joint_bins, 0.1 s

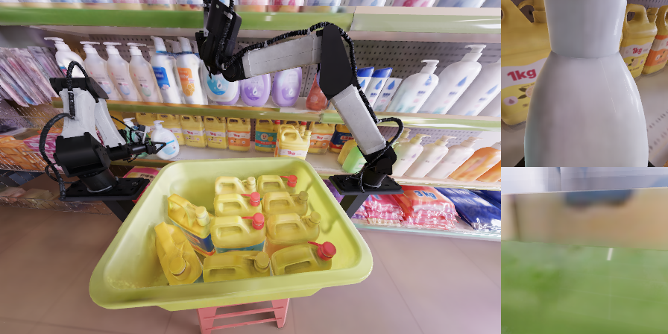R joints 71 136 124 40 64 -27, 339 87 538, 98 6 20, 6 -100 2, 36. L joints 28 152 49 83 66 17, 416 465 102, 77 -63 -14, -63 -77 2, 62. Camera -326 -5 495, 79 -5 -61, -5 -100 2

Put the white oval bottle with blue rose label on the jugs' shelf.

131 125 122 131 131 127 0 128 128 129 128 123 129 255
